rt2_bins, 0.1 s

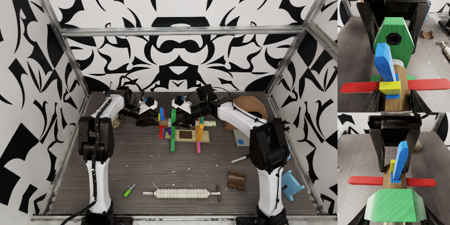R 417 32 172, 4 86 -50, 100 -5 0, 64. L 421 118 158, -5 -90 -44, -100 6 1, 43. Camera -126 59 882, 63 0 -78, 0 -100 0

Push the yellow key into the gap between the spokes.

0 128 128 128 128 128 128 114 128 128 128 128 128 128 131
